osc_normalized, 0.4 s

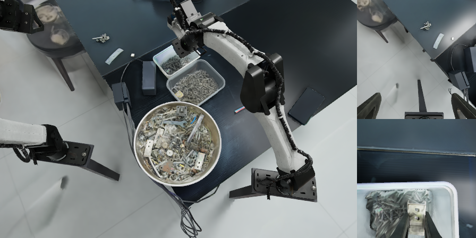R 452 23 72, 35 31 -88, 70 -71 3, 20. L 272 432 319, 46 0 -89, -1 -100 -1, 94. Camera -118 -46 770, 37 5 -93, 14 -99 0

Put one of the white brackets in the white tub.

[0.000, -0.002, 0.002, 0.000, -0.001, 0.000, 0.30, 0.000, 0.000, 0.000, 0.000, 0.000, 0.000, -1.00]
